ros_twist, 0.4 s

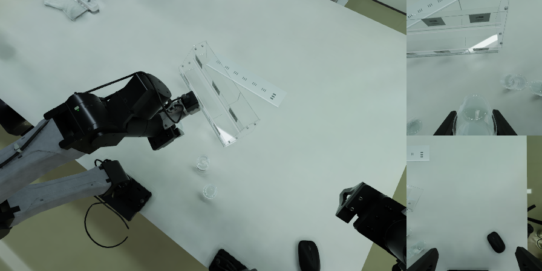R 271 -269 304, 44 1 -90, 0 -100 -1, 92. L 219 152 189, 47 -20 -86, -46 -88 -5, 43. Camera 104 -17 698, 25 18 -95, 58 -81 0

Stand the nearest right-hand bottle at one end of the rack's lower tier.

right_twist: {linear: {x: 0.000, y: 0.000, z: 0.000}, angular: {x: 0.00, y: 0.00, z: 0.00}}
right_gripper: {position: 0.092}
left_twist: {linear: {x: 0.297, y: 0.197, z: -0.027}, angular: {x: 0.04, y: -0.14, z: 0.31}}
left_gripper: {position: 0.030}
